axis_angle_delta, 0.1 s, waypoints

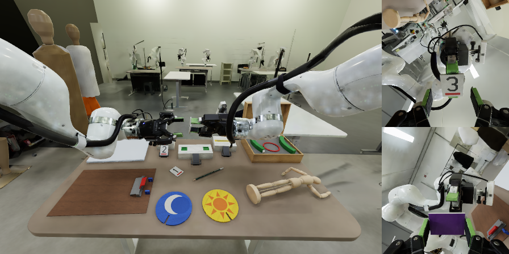R 461 4 273, -7 99 8, 50 11 -86, 59. L 461 42 267, -4 -100 9, 86 1 50, 64. Camera -87 5 555, 89 0 -46, 1 -100 1

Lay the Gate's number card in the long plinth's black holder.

right position: 0.1 0.0 0.0; rotation: 0.36 0.81 0.46 0.6; gripper: 1.9
left position: 0.0 -2.0 0.3; rotation: -0.31 -0.69 -0.66 0.1; gripper: 6.5
